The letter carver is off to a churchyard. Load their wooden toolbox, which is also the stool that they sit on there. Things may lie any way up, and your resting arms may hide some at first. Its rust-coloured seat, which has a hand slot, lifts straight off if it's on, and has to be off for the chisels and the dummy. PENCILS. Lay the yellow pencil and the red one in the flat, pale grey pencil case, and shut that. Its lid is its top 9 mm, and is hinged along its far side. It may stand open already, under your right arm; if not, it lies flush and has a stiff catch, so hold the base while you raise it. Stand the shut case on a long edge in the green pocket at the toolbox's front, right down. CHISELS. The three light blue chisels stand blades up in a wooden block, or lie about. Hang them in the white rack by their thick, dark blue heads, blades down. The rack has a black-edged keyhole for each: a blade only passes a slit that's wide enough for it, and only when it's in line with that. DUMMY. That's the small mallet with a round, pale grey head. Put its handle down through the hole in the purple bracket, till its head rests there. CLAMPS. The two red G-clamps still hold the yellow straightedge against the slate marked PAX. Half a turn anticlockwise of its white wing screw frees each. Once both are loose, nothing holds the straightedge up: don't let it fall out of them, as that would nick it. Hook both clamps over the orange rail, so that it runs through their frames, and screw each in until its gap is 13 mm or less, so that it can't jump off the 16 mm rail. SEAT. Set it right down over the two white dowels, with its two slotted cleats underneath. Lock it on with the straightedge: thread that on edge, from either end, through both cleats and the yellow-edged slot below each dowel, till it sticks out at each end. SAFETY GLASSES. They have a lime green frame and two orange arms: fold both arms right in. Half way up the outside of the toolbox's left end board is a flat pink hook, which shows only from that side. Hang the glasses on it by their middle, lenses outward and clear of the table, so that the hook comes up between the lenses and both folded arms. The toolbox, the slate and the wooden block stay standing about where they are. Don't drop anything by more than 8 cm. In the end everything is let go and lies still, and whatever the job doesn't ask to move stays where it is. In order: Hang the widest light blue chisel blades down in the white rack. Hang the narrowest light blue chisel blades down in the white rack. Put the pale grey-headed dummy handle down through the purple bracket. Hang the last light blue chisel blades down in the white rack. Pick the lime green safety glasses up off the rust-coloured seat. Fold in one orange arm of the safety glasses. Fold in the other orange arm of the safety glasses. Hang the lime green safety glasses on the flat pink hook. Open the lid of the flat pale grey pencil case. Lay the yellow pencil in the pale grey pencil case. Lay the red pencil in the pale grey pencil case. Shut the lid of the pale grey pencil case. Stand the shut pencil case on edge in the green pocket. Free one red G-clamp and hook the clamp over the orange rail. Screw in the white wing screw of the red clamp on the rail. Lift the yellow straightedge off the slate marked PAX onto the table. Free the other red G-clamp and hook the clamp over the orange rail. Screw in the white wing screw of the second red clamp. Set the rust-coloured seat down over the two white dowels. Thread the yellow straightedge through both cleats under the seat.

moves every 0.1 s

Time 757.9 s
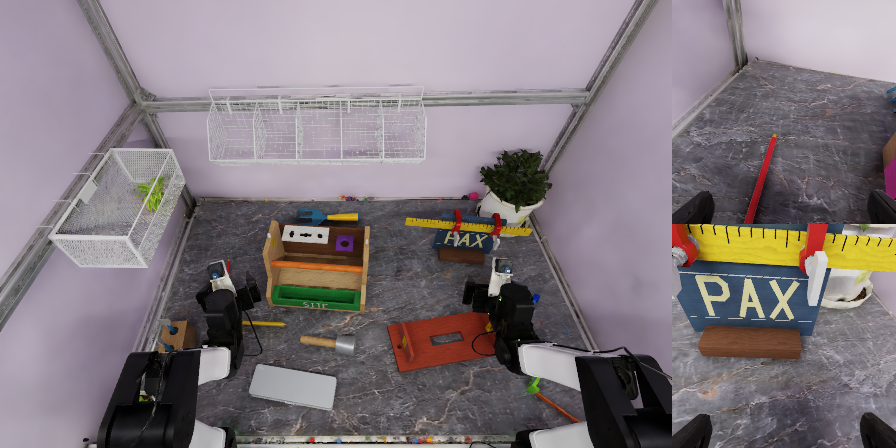C550 R601696363520536591598494481089 L426691367478532592597496525089

L496496487497488498460
L492493475494476497460
L487487464492466496460
L480486459491459496479
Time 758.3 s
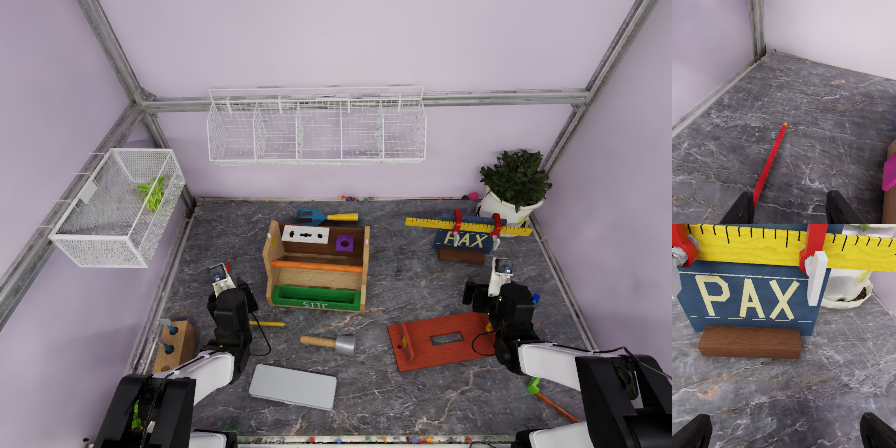C550 R601696363520536591598494481089 L427688360464537586591494540036

L472490458490455496488
L470496456489455496500
L470500454489455496500
L471499453490456497500
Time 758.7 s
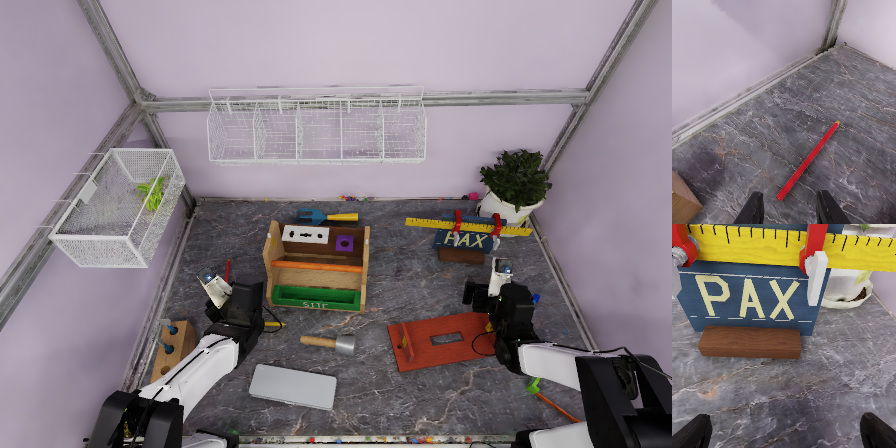C550 R601696363520536591598494481089 L422685352438548563568493573030

L471501454490456497500
L470503453490456497500
L469504453492455497500
L468502453493455497500
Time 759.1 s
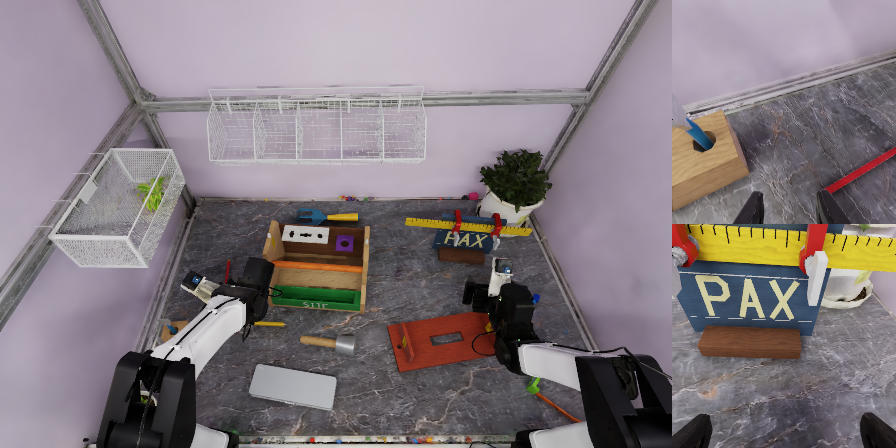C550 R601696363520536591598494481089 L417686345424558530533495594030

L466501456494458498500
L468501459494462499500
L475501467495474499500
L483502476495485500500
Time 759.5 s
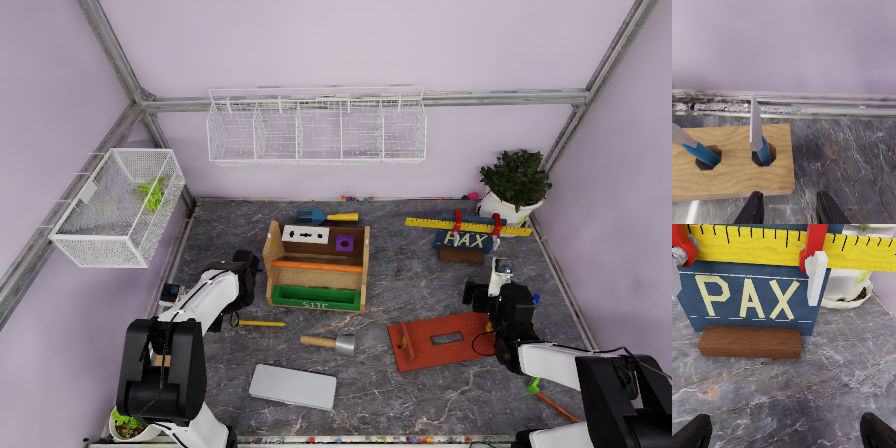C550 R601696363520536591598494481089 L409688337420560501498496600030

L492499483496494501500
L496498489496498501500
L498498490495499501500
L498498490495499501500
L498498490495499501500
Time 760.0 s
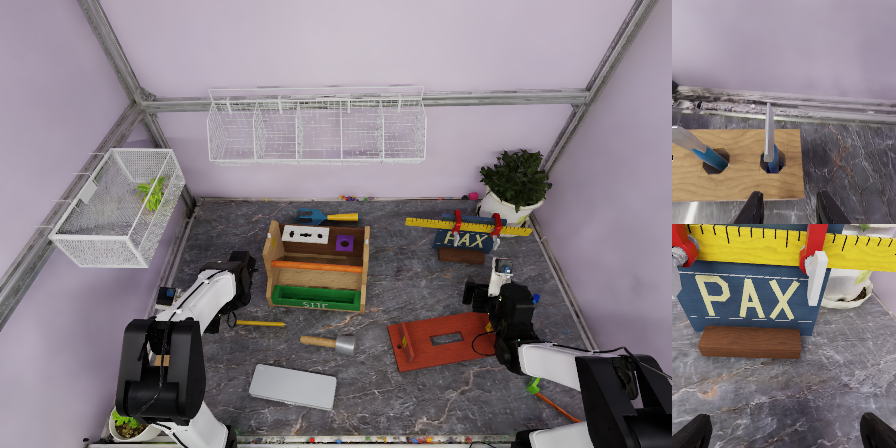C550 R601696363520536591598494481089 L408688336421561499495496600030

L498498490495499501500
L497498491495499501500
L498498493497499501500
L498498496
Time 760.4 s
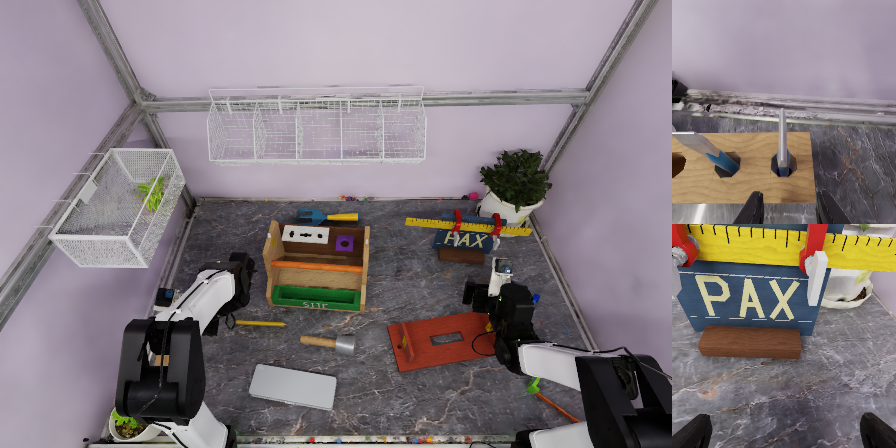C550 R601696363520536591598494481089 L407688334420561496494499600030

L499499498
hold
hold
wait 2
L493503500
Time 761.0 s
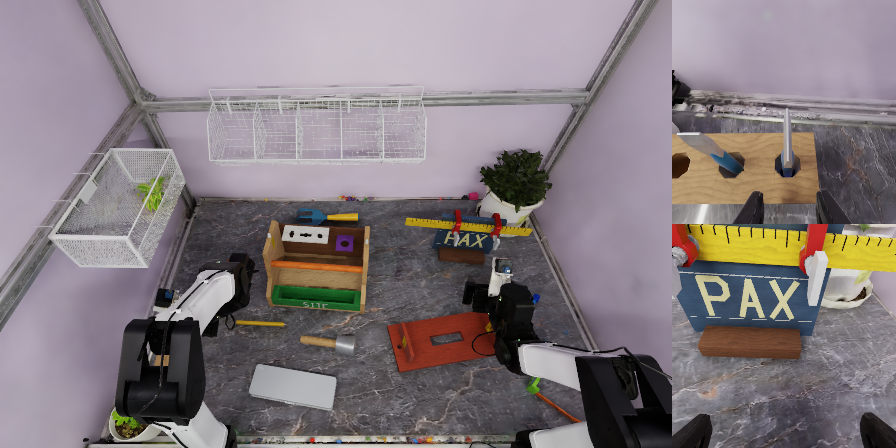C550 R601696363520536591598494481089 L407688334420560495494500600030

L488507499
L485508500
L490504504
L492501507503503502500
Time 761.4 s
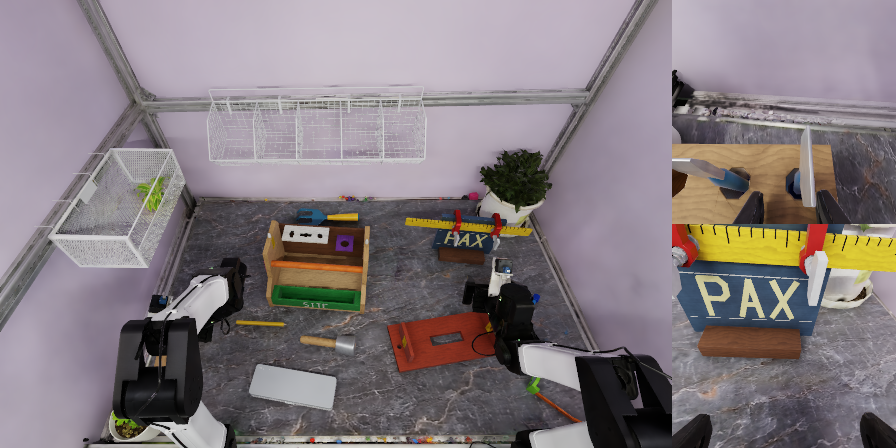C550 R601696363520536591598494481089 L403692332421561492492502600030

L493500507503503502500
L491500505502502502500
L491500506502502501500
L491499506502502501500
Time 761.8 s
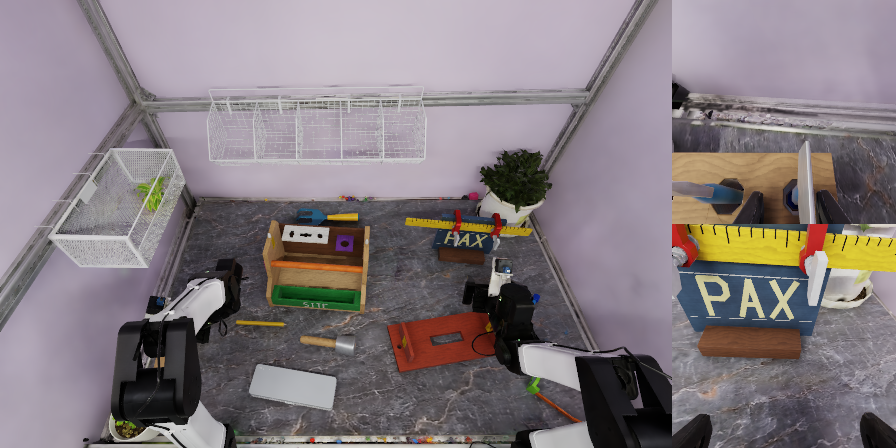C550 R601696363520536591598494481089 L401693332421561493492502600030

L491500505502502502500
L493499505503502502500
L496497506503502502500
L498497506503502501500
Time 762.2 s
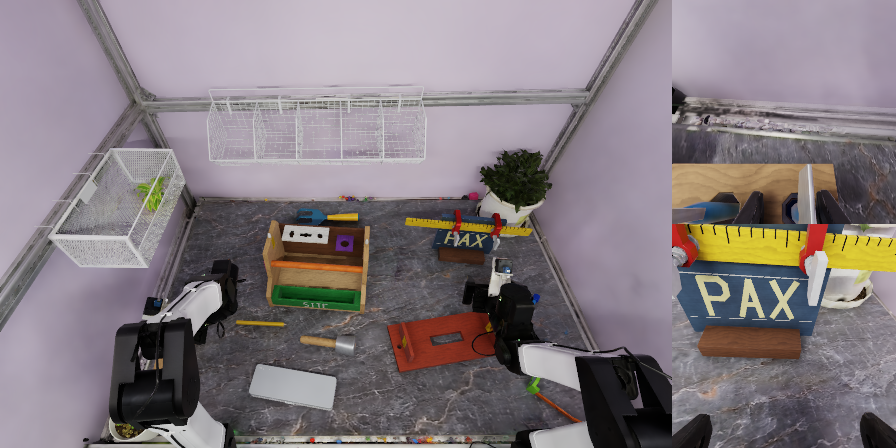C550 R601696363520536591598494481089 L399694332420560493493502600030

L499497506
L499497505
L499497505
L500497504
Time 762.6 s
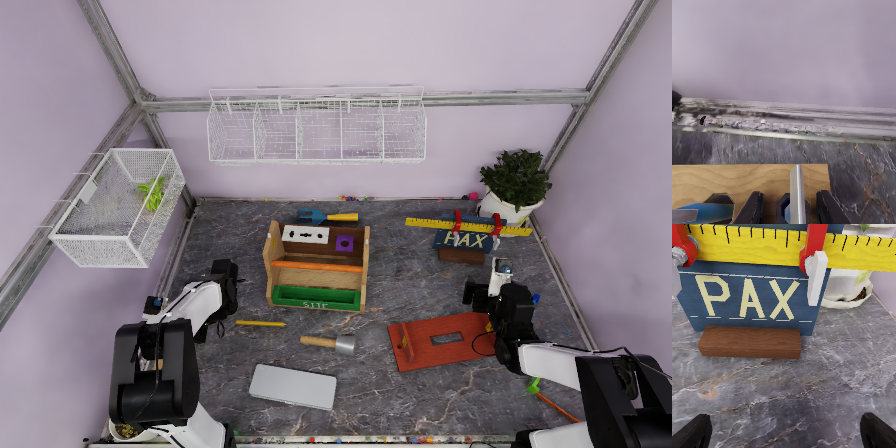C550 R601696363520536591598494481089 L399694333420560495494500600030

L500498502
L500498501
hold
L500500500499500500470
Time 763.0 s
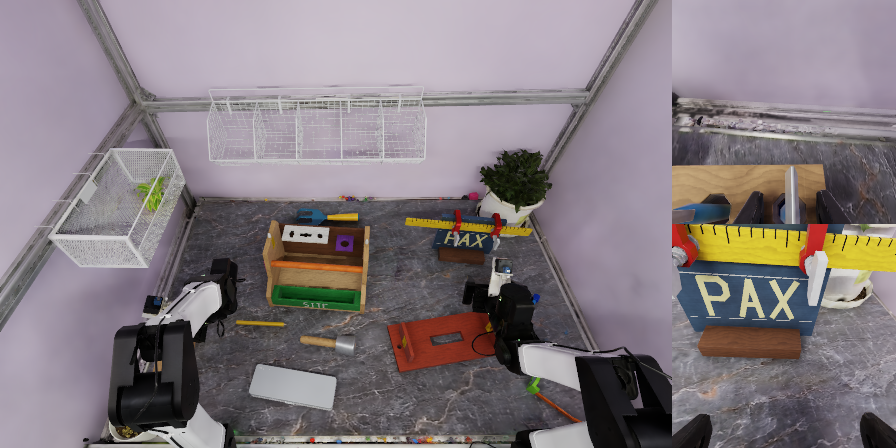C550 R601696363520536591598494481089 L399693333420560496494499600020

L500500500499500500470
L500500500499500500488
L500500500499500500492
L500500500499500500492
L500500500500500500492
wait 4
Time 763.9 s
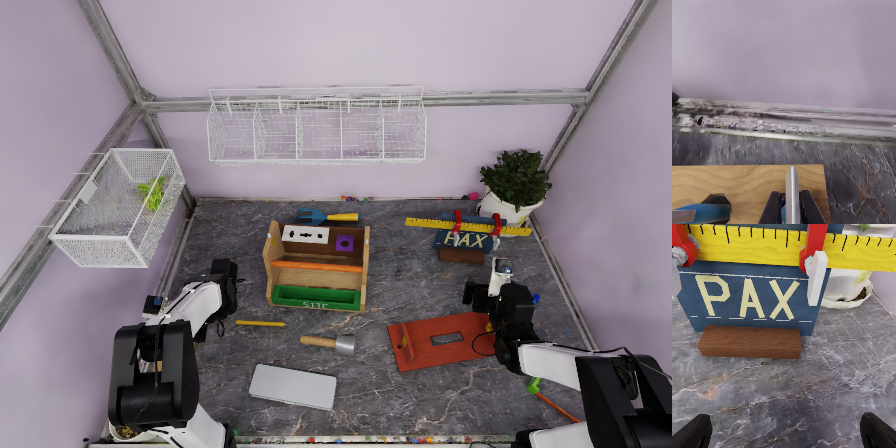C550 R601696363520536591598494481089 L399693333420560496494499600008

R486492500494501507460 L500481500
R472483501488501515460 L500461500
R458471502483503523473 L500446501
R455466501480505527494 L500440499
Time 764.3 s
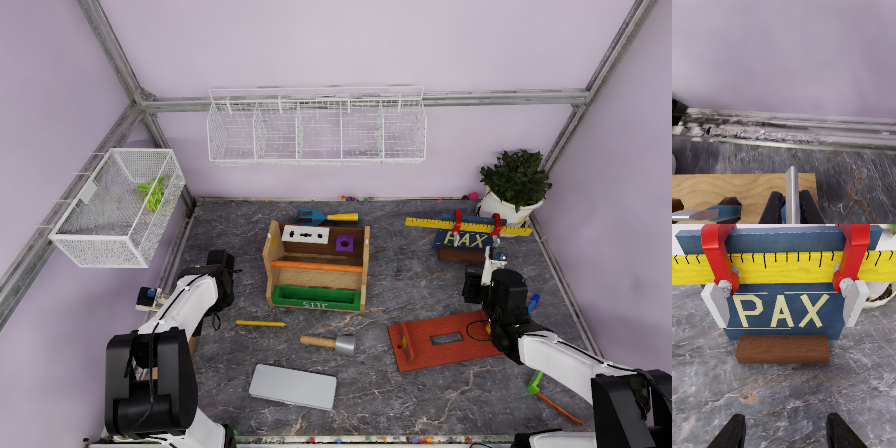C550 R591687366512544589598506483047 L399683334420560496495500600008

R453476493472507530500 L506452498
R452487486465507532500 L511464498
R449489482463506533500 L527476501502503498492
R447491481462506533500 L541483503505505496492
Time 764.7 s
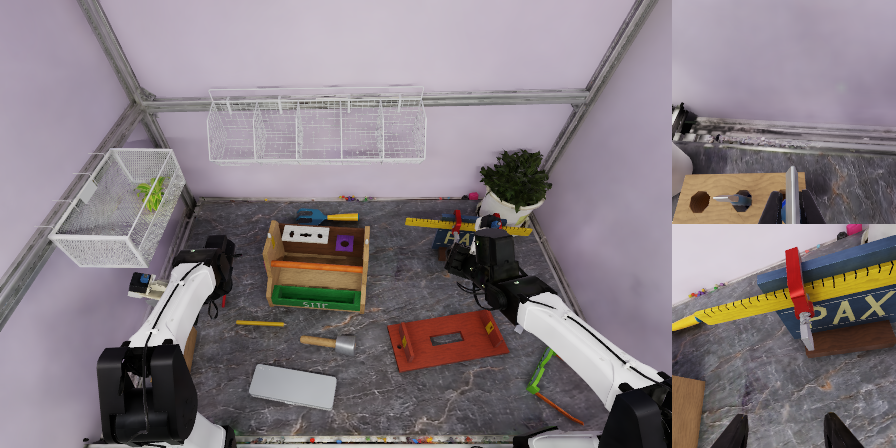C550 R574674369497563577591533477045 L403672335420560498497499600008

R445491479461505533500 L555484510513510491492
R444487479461505534500 L561481516521513485492
R443482479462505534500 L565478520526515481492
R443478479463505534500 L567477524528516479492
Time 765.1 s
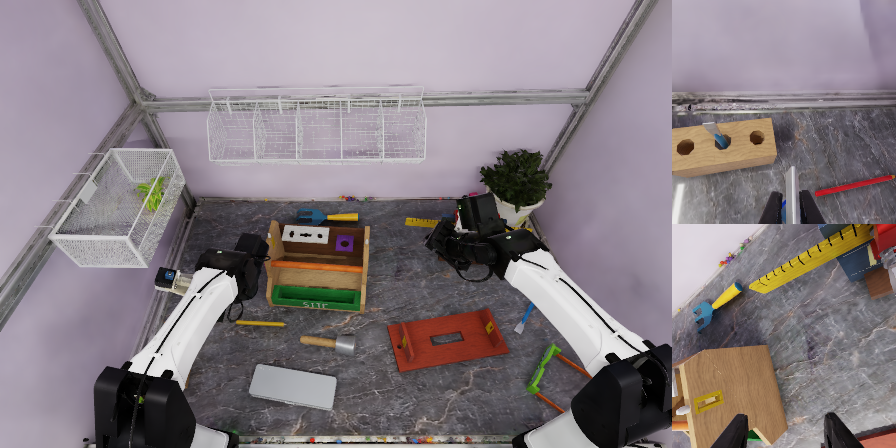C550 R556666369475578557575553461045 L421666338428565522514481597008

R441476479464504534500 L569480529528517478492
R440474479464504535500 L571482531528517478492
R440472480464503535500 L572480533528518477492
R440469481464503535500 L573477534529518476492
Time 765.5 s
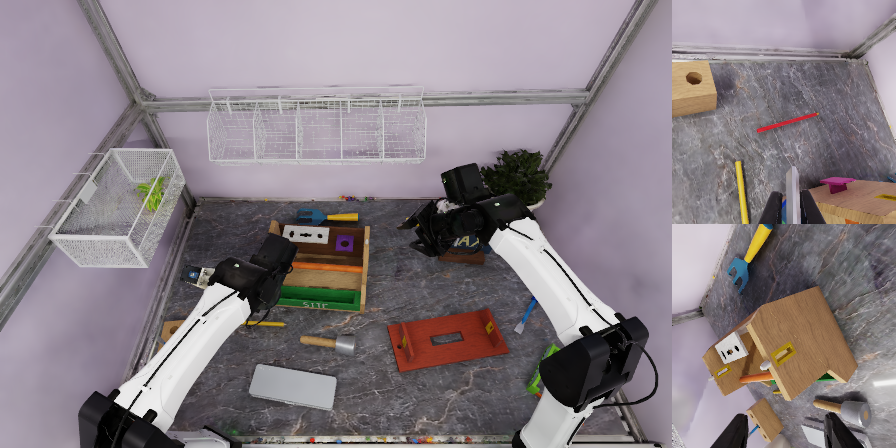C550 R538656369449577537553563443045 L441661345447567551527456586008

R439468483465503534500 L574474535530519476492
R438468484465502533500 L575473535530520476492
R437478486469502529500 L576474535530521477492
R438488489473501525500 L577474535530522477492
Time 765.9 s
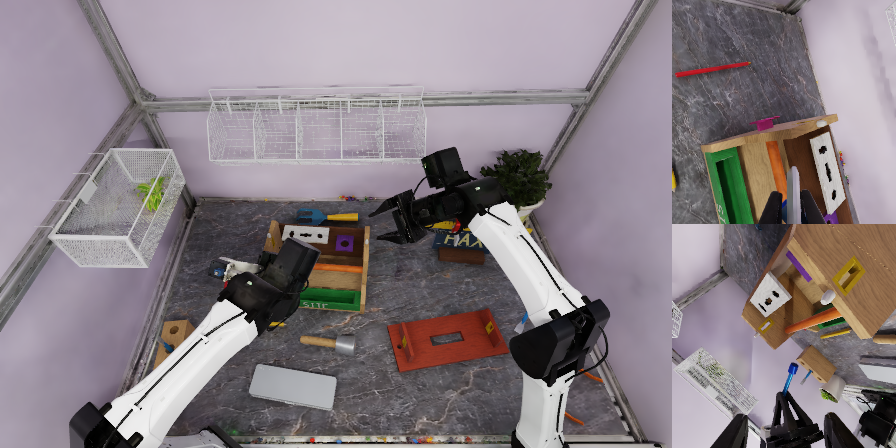C550 R519647368427565520532559425045 L461656352471559576531431565008

R451500492481501516500 L579470536530522477492
R463503498489501510500 L580465537531523476492
R479502502494501506500 L567465531527520479492
R490501502497501504500 L553471525522516483492
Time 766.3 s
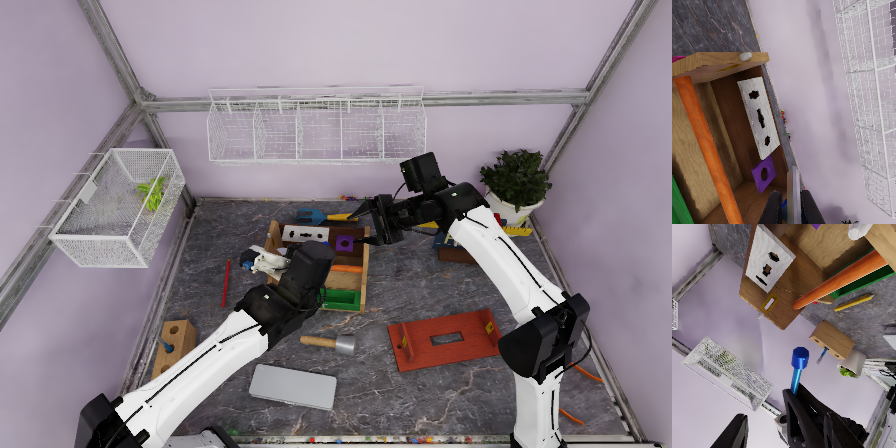C550 R509646367420559514525553419045 L479651360495542590527413542008

R495503501497500502500 L536480517515511488492
R496505500 L526485511510509491492
R497504499 L519490507507507493492
R497504499 L517493505505506495492
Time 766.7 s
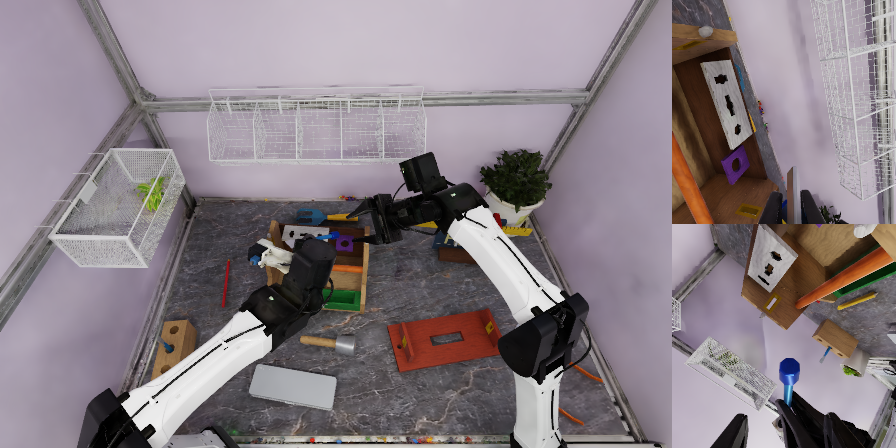C550 R508647367420558514524553418045 L483648363500535594524409534008

R497503499 L515495504504506495492
R498502499 L515496504503506496492
L513497503503505496492
R499498499 L510497503502503497492
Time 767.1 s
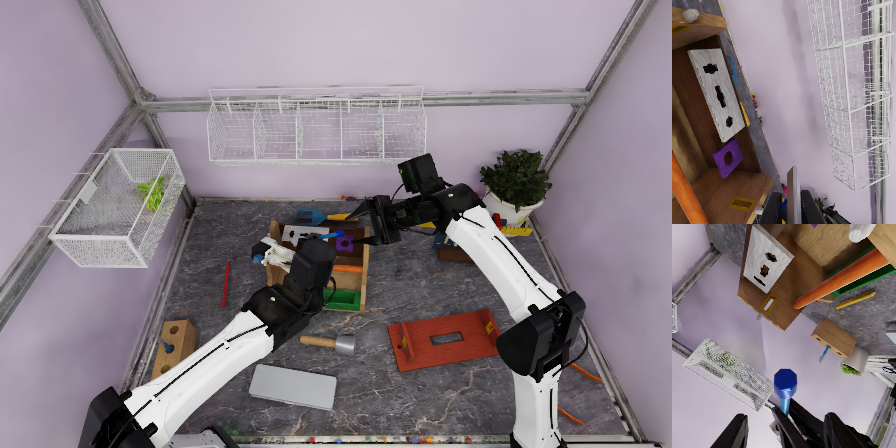C550 R508648367420558513524551418045 L486648363505533594523408531008

R499498499 L505498502
R499498499 L502498501
L500498500
hold
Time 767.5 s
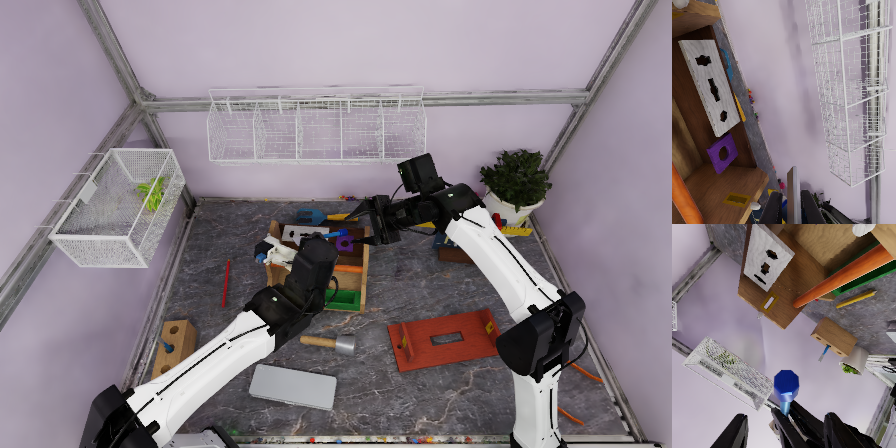C550 R507647367419558513524552418045 L487648364507532594522407530008

hold
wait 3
R497505502
R493508503
R491510504
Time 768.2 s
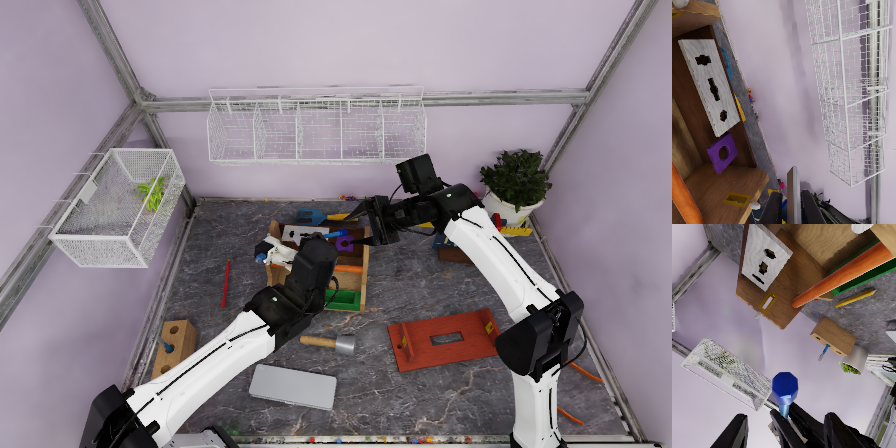C550 R506648367419558512525551418045 L487648364507532594522407530008

R492508505
R494508506
R495507507
R495508507
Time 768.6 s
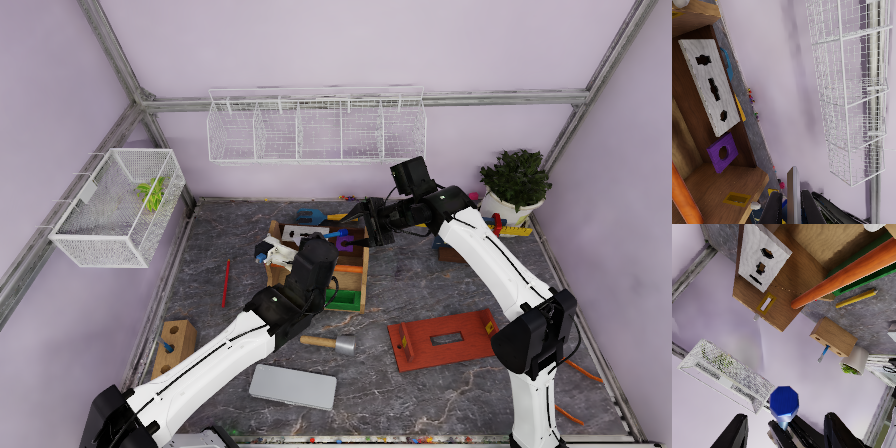C550 R504650367419558511525551417045 L487648364507532594522407530008

R494509506
R493510506
R495509506
R498509506
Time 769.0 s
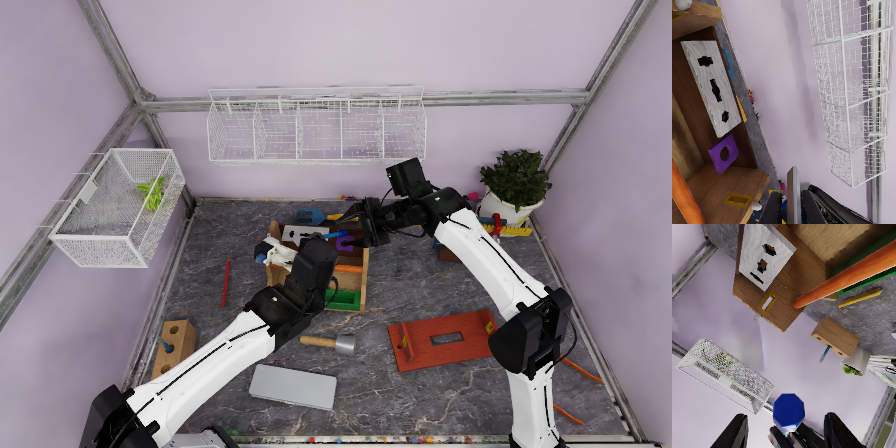C550 R502651368419557511525551418045 L487648363506533594522407531009

R500509506
R501507505
R501506505
R501506505
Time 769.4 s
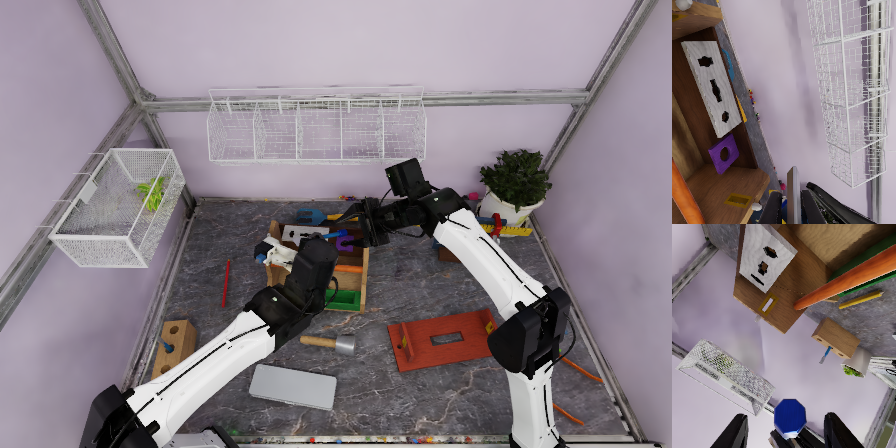C550 R502651368419557512525552418045 L487648363506533594522407531009

R501506504
R501506503
R501505501
R501502501
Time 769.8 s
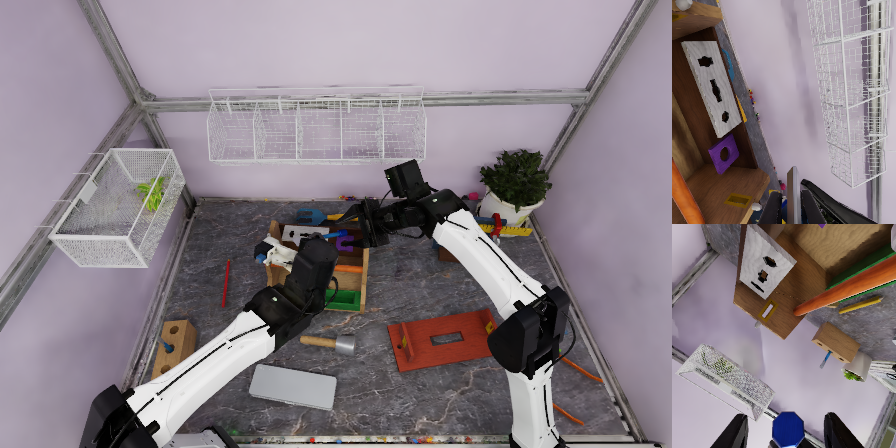C550 R502653369420558512524552418045 L487648363506533594522407531009

hold
hold
hold
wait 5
R500498500500500501460
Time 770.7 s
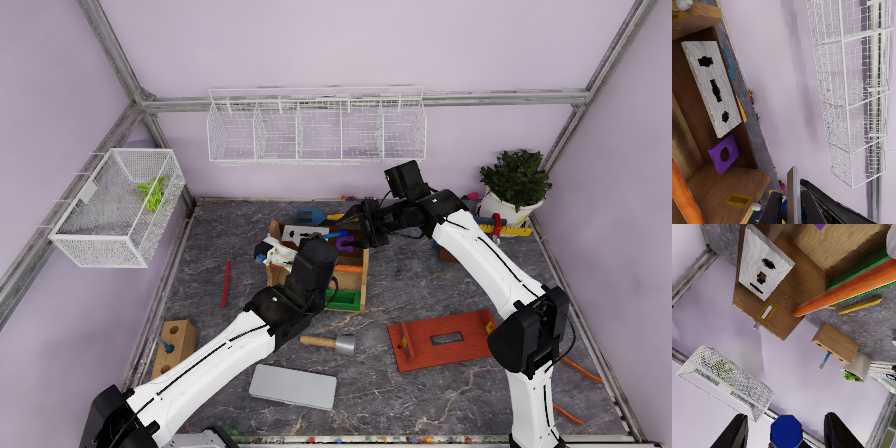C550 R502653369420558512524551418035 L487648363506533594522407531009

R500498499500500501460
R500499499500500501476
R500499499500500501485
R500499499500500501485
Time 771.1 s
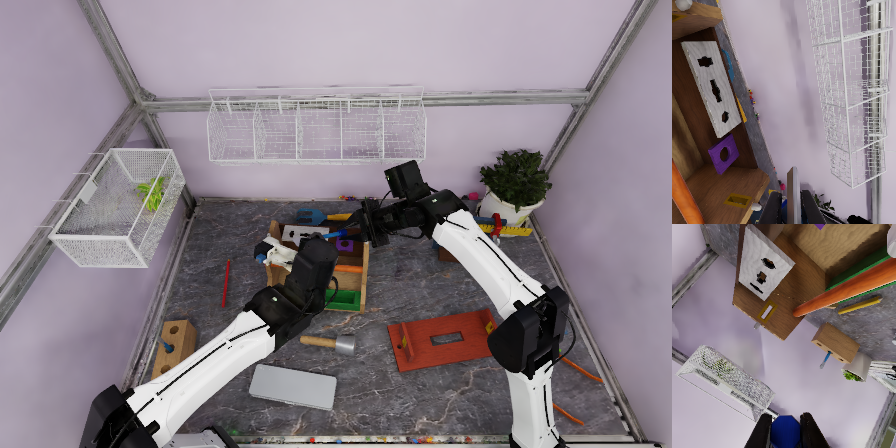C550 R502653369419558512524551418016 L487648363506533594522407531009

R500499499500500501485
hold
R501498499 L501498501
R501497499 L501498501
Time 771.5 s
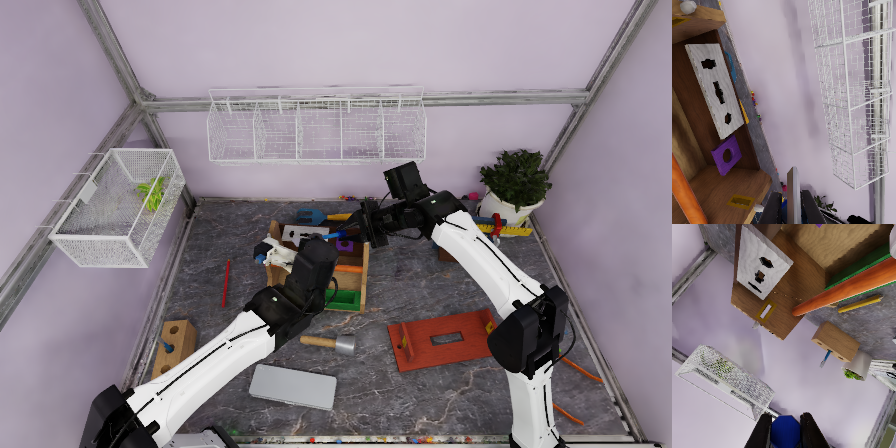C550 R502654369419557512524551417016 L486648363505533594523408531009

R501497499 L502497501
R501496499 L502497501
R501496499 L501497501
R501497500 L501497501
R501497500 L501497501
R501497500 L501498501
R501498500 L501498501
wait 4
L500499500500500500522
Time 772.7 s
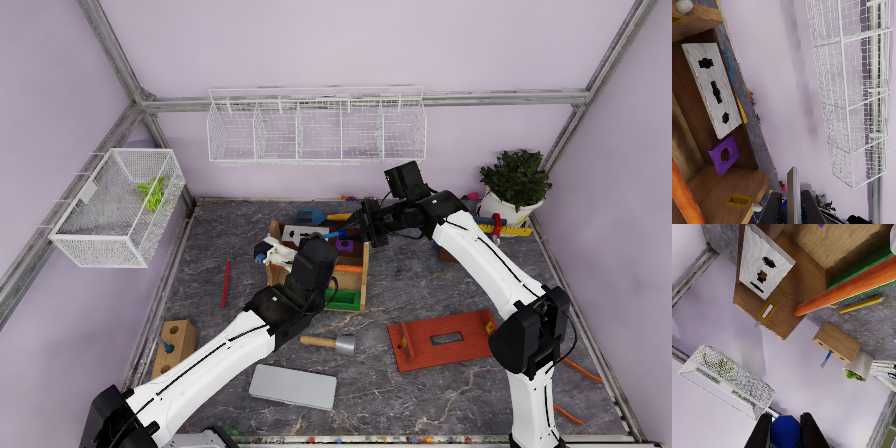C550 R502653369419557513524551418016 L487648363506533594522408531010

L500499500500500500522
L500500500500500500517
R499498499 L498507499
L498508498
L498508498
L495503476497499503500
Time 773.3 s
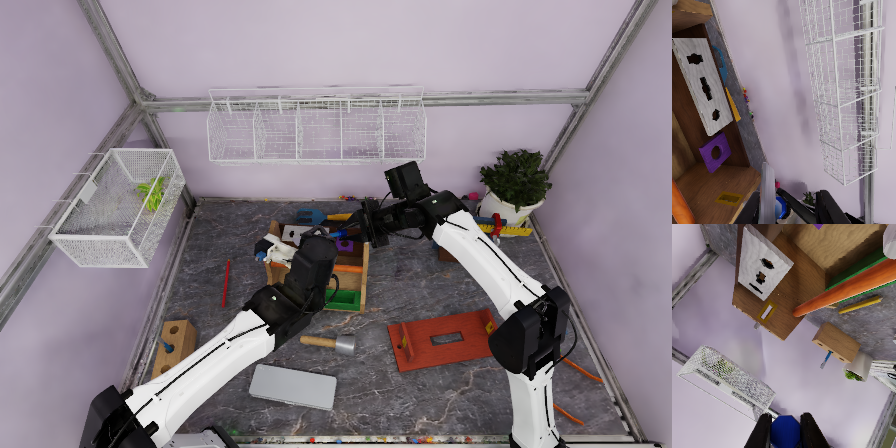C550 R502653369419558512524551417017 L487646364507531595521407529029

L491497455496499504500
L470509448491497510500
L448524454486495518500
R495496504514496497490 L432546465480492525500
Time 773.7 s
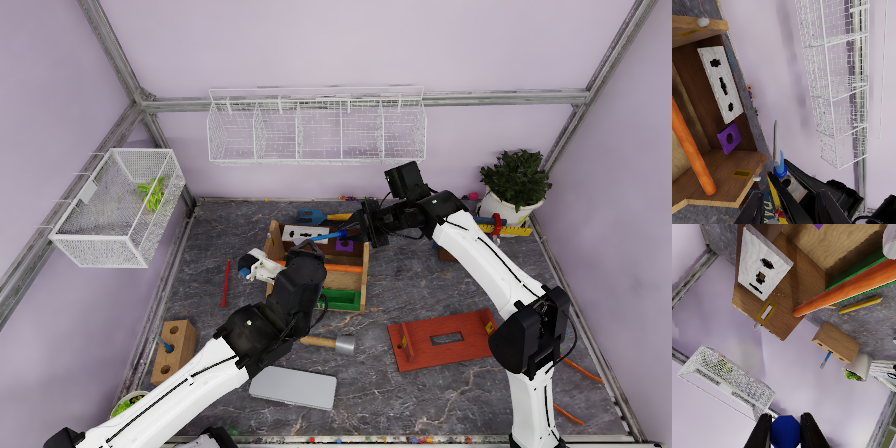C550 R502653369419558513524552418017 L480642350507533594523408531029

R491493508528492493490 L430558468477493530500
R486490512539490489490 L432560466475495532500
R482489514545488487490 L433556464475497532500
R481491516548488485490 L435552463475498531500
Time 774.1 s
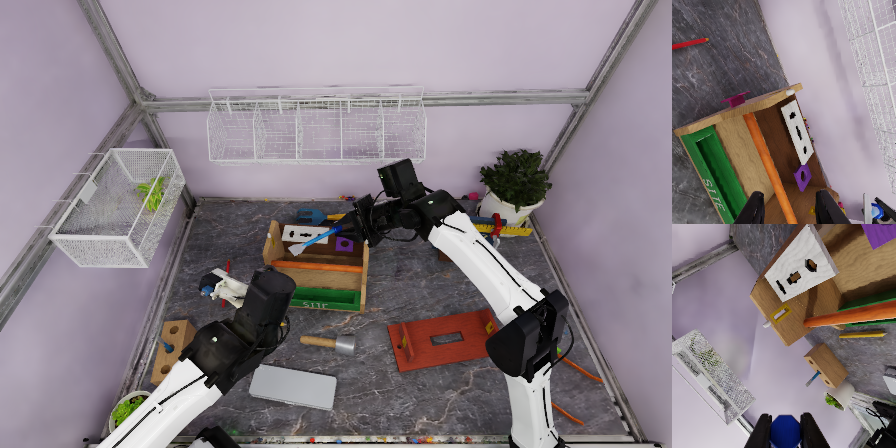C550 R499651371423560524538572442016 L458653342489548587541422548029

R483494520549488483490 L437552463474499530500
R484494523549489481490 L438552462473500530500
R483491524549489480490 L438551462473500529500
R482492525549489479490 L439549461473501529500
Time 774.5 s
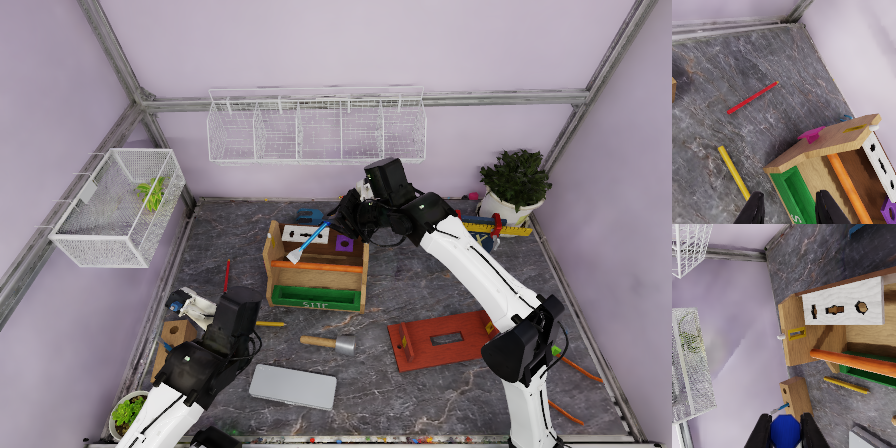C550 R496646375430558541557581484017 L438663333471558576553444563029

R481500526548490478490 L440547462473501528500
R480506527547490477490 L442545463473502528500
R480507528547491476490 L443544464472503527500
R479508529546491475490 L445544467473504526500
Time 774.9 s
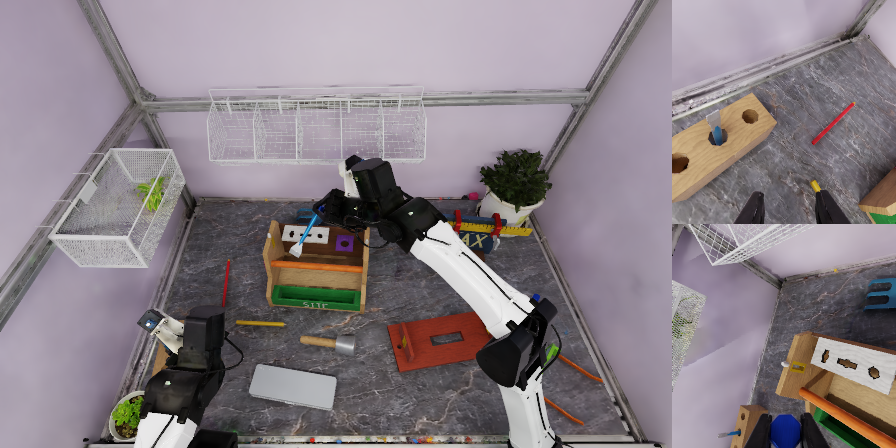C550 R492642380434549558571565526017 L417674321451563561559473576029

R478509528546492474490 L446541471475504525500
R478509528545493472490 L464535486481507518500
R478506527545494471490 L480529500487508511500
R479513526538495474490 L495516508493509506500
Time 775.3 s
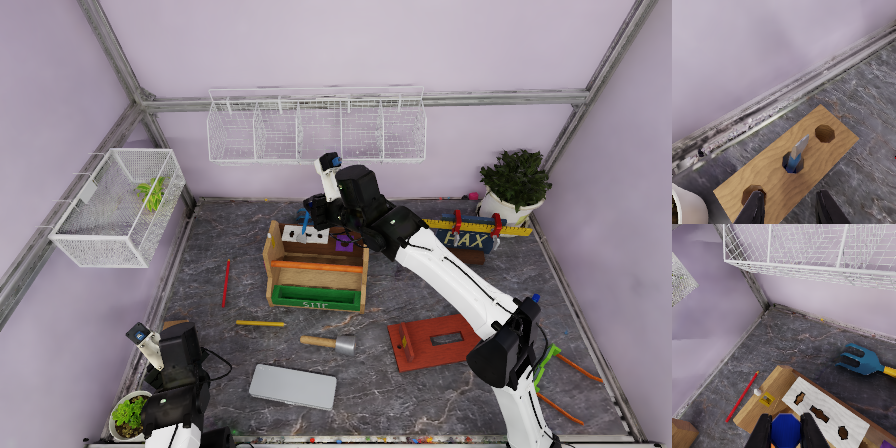C550 R487641387440540569580527554017 L404683316440562551562495578029

R480518525532496477490 L499510507496507503500
R485519521521498485490 L499507503497504502500
R490518518512500491490 L500508500497502501500
R492512513507501496490 L500509498496501500500
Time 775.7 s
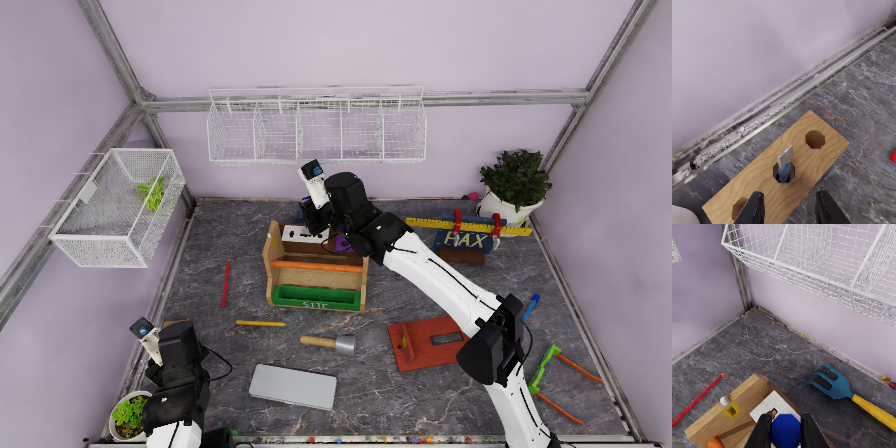C550 R485644391443536574580503560017 L404682318441560554565496576029

R493509510505501499490 L500510497496501500500
R493507509503501500490 L500509497496501500500
R493508508 L500507498
R493509507 L500503499
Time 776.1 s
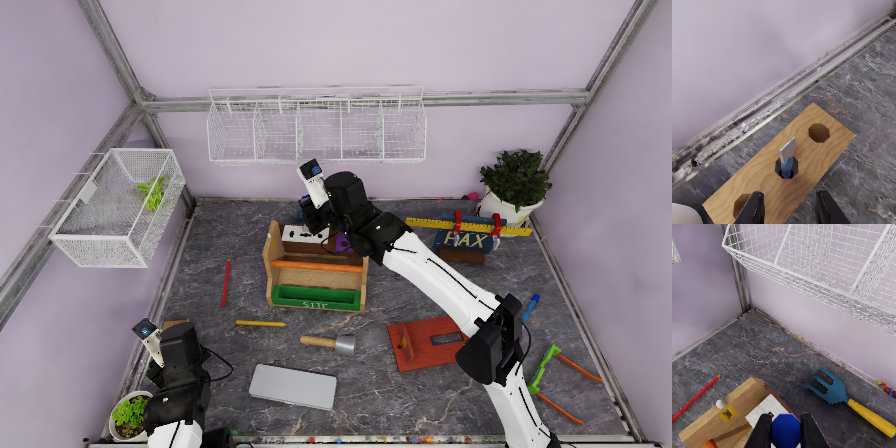C550 R485643392443535575580500561017 L404685317442562552566499575029

R494511507
R494511506
R495507504
R497500501
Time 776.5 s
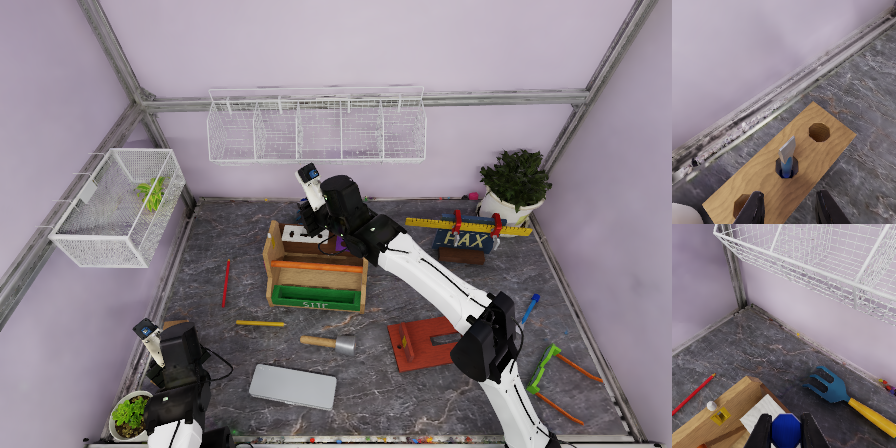C550 R484648394444536575580500560017 L404685318442562552566499575029

R498494499
R499493499
R500494499
R501497499
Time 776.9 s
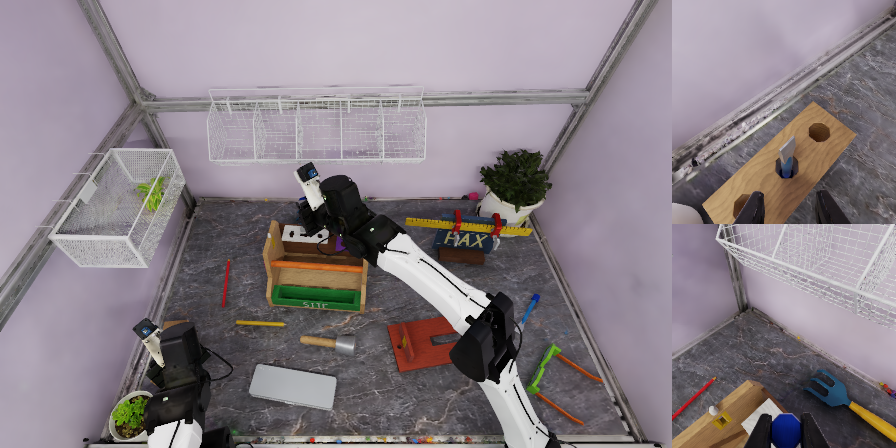C550 R483647394444534575580500560017 L404685318442562552566499575029

R501498499
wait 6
R501502500
R501505500
R500508500
R501511501
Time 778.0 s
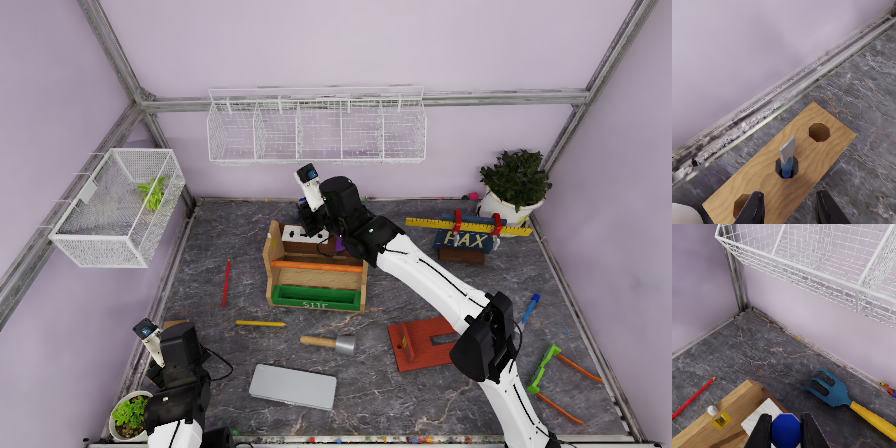C550 R483648394444535575580500560017 L404685318442562552566499575029

R501510500
R501507500
R501504500
R502501500
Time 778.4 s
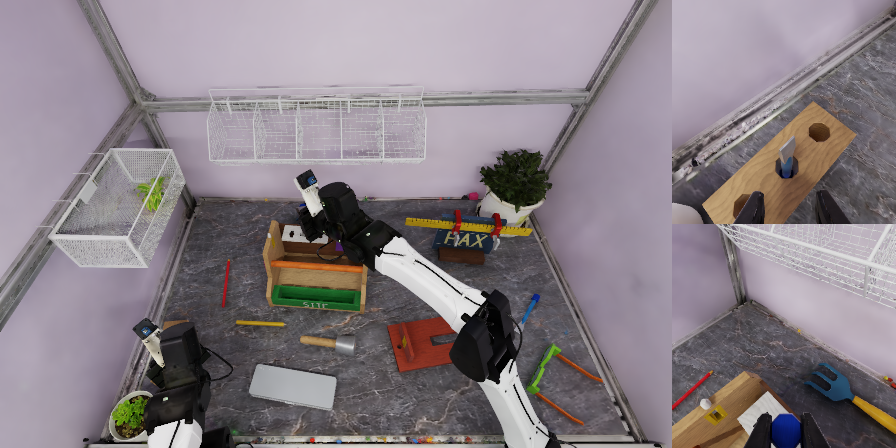C550 R482653394445536575580500560017 L404685318442562552566499575029

R502498499
R502495499
R502492498
R502490498
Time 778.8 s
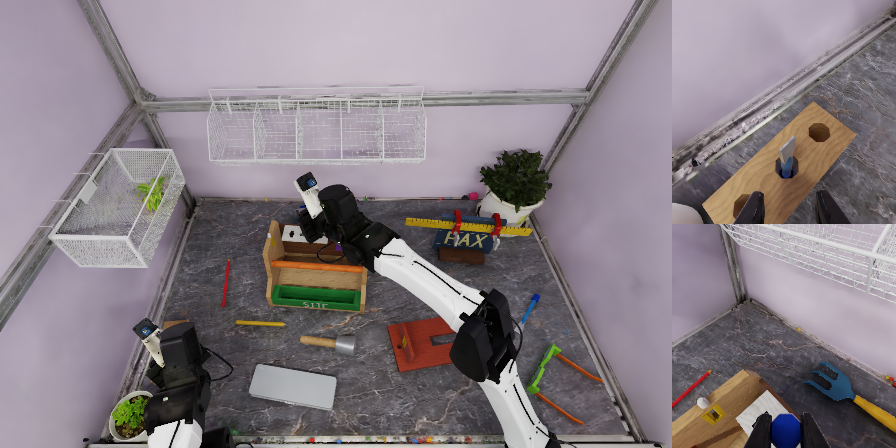C550 R482655394445536575580500560017 L404685317442562552566499575029

R503490498
R503491498
R502491499
R502494499
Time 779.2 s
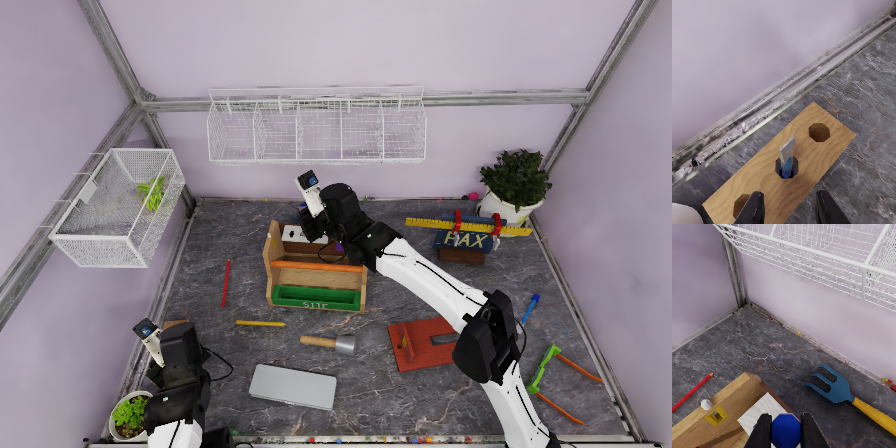C550 R483652394444535575580500560017 L404685317442562552566499575029

hold
R501502501
R500503501
R500503501
R500503501
R500503501
R500503501
R500503500
R500503500
R500503500
R500503500
R500503500
R500503500
R500503500
R500503500
R500502500
R500502500
R499514502498501499490
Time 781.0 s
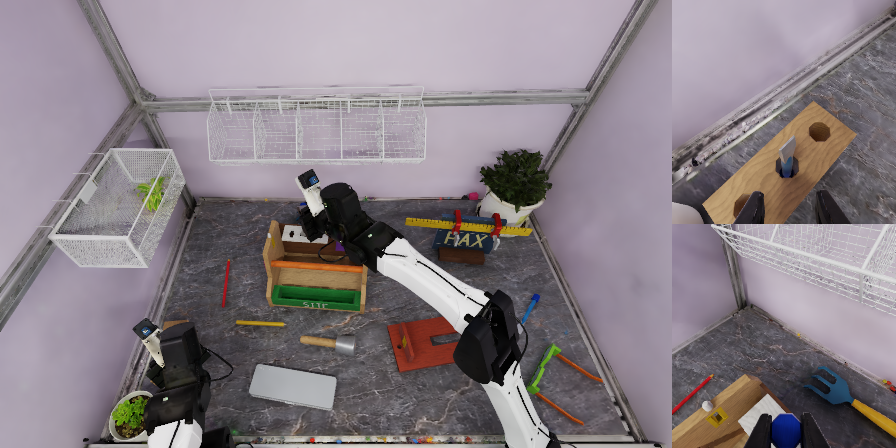C550 R483652394444534576580500559017 L404685317442562552566499575029

R498526505497501498490
R497539505496501497490
R496545506497500497490
R496548505497500497490
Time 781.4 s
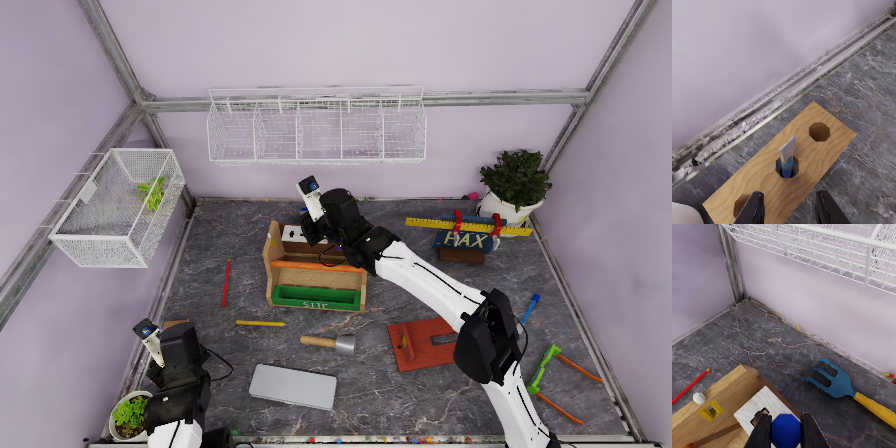C550 R483658394445536575581500559017 L404685317442562552566499575029

R496546505497500498490
R496543504497500498490
R496541503497500497490
R497537503497500497490
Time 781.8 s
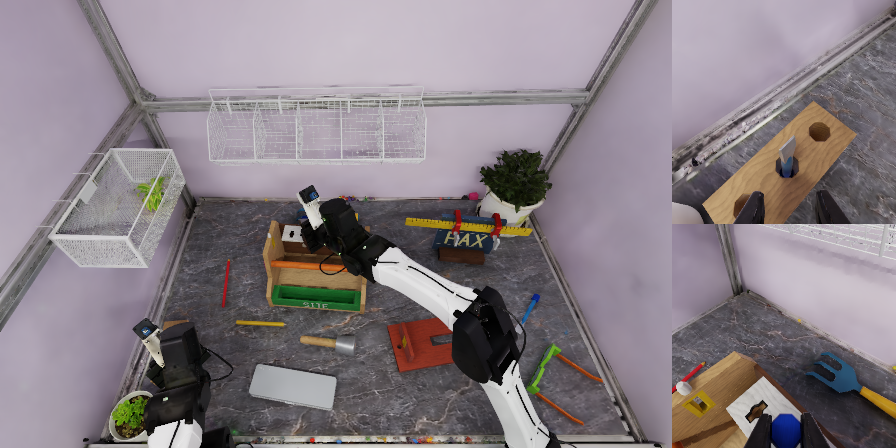C550 R483665394445537575581500559017 L404685317442562552566499575029

R497533502498500498490
R498530502
R498529502
R498528502498500498490
